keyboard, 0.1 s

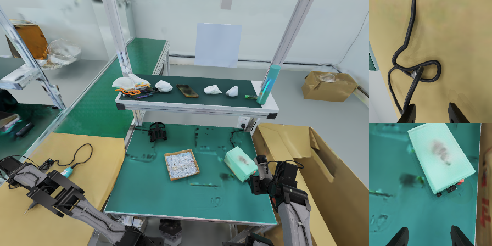R 328 692 323, -8 80 60, 99 1 11, 50. L -727 815 353, -50 84 21, 79 54 -28, 40. Camera 858, 2 72 69, 100 -3 0

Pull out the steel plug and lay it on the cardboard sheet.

L> d5 r15 s3 z4
